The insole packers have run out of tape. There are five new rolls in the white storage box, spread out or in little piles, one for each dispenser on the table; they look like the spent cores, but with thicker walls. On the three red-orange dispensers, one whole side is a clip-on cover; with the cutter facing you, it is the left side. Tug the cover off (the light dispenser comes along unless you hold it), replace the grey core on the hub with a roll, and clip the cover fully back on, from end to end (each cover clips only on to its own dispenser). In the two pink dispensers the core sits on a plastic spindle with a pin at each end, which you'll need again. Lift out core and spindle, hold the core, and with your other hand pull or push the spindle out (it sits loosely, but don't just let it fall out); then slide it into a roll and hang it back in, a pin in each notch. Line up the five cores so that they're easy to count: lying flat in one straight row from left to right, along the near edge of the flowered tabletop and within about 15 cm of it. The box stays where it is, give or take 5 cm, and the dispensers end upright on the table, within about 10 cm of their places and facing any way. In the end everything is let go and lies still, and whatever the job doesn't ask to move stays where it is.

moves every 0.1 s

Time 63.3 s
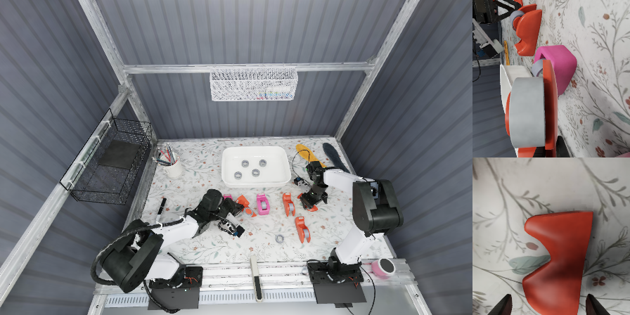C551 R585721353502600497586500552059 L504702342576552539456585473009

R499505505
R498502505
R498502505
R498503504
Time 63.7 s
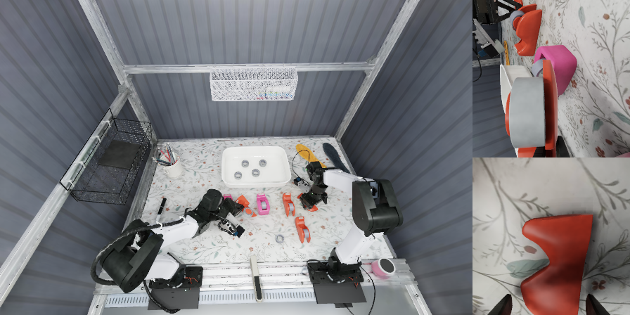C551 R585722354502600498586499552059 L504702342576552539456585473009

R498504504
R499506503
R499506502
R499505502
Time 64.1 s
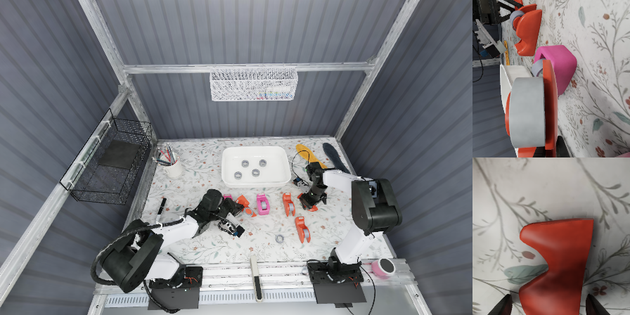C551 R585723354502600498586499552059 L504702342576552539456585473009

R499503502
R499501503
R499501503
R499501503
R499501503
R499501503
R499501502
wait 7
R500501501500501500460
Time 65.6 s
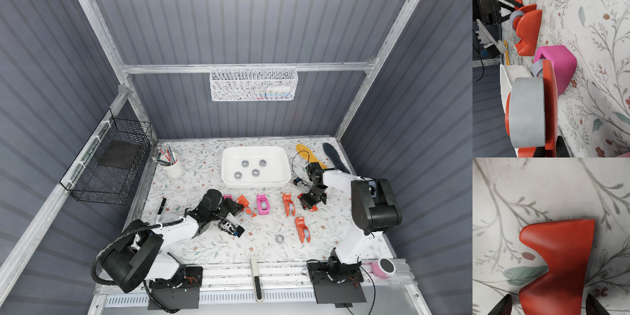C551 R585723354501600498586500552053 L504702342576552539456585473009

R500501501500501500460
R501501501500500499460
R501501501500500499460
R502501501500500499460
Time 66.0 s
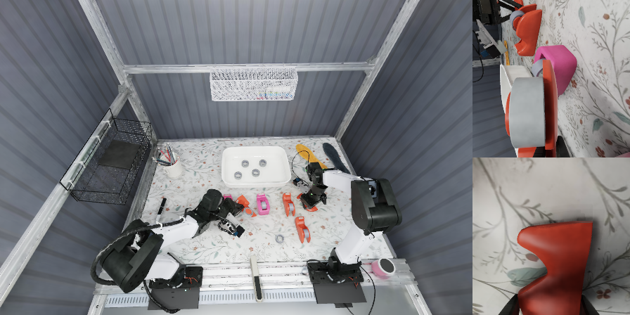C551 R585723354501600498586501552047 L504702342576552539456585473009

R502501501
R502501501
R501497501
R501493501
R500489501
R500485501
R500481502
R500478501
R495459496498499503490
R491440491495497507490
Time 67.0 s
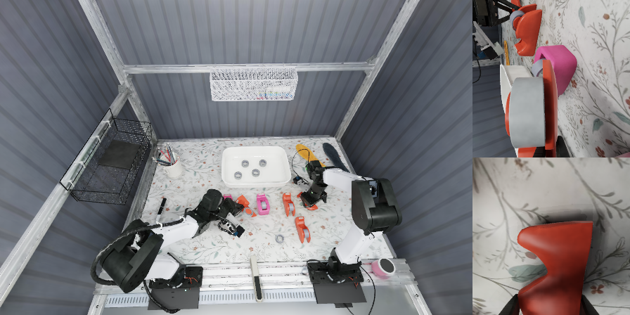C551 R584720355500600497586501552046 L504702342576552539456585473009

R475430488494496511490
R461430483493495513490
R453445474491494513490
R451458469489495512490
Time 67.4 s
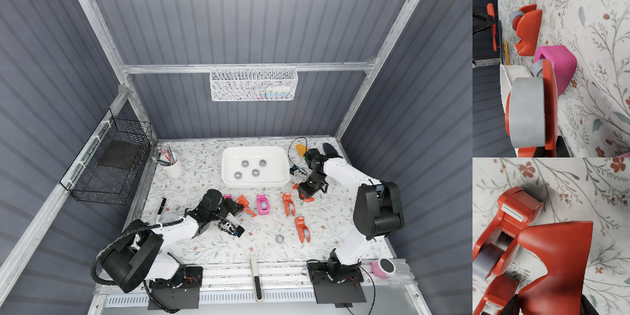C551 R574704356491599496582510557046 L504702342576552539456585473009

R456464471490498510490
R457465476491499510490
R456465480493500510490
R456468481493500509490
